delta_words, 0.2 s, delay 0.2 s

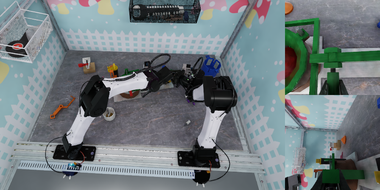R 157 721 640, -77 7 63, 11 99 3, 16. L 32 733 577, -14 72 68, 98 1 19, 15. Camera 845, 1 83 56, 100 -1 0

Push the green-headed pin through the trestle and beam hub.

R right 0 tipaway 0 close 16 L left 1 away 9 ccw 1 tipright 1 close 3
